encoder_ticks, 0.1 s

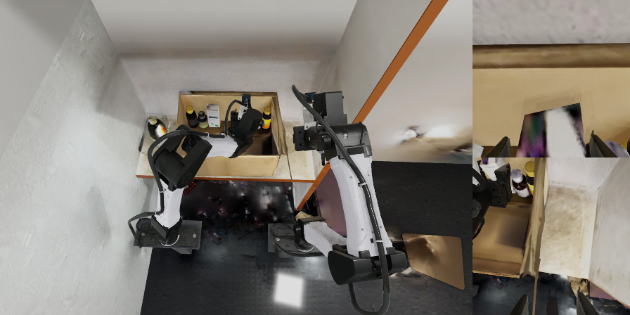R joints 9 63 78 -72 0 0, 247 -188 643, 55 9 -83, 16 -99 0, 36. L joints -39 114 62 24 -36 -17, 460 -16 479, 93 1 -37, 1 -100 -1, 61. Camera -154 -14 1269, 46 3 -89, 4 -100 -1
2156,2759,2935,1225,2051,2051,36,1602,3341,2756,2316,1636,1860,61

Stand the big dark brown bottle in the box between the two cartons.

2156,2759,2935,1225,2051,2051,35,1586,3270,2751,2256,1621,1855,70
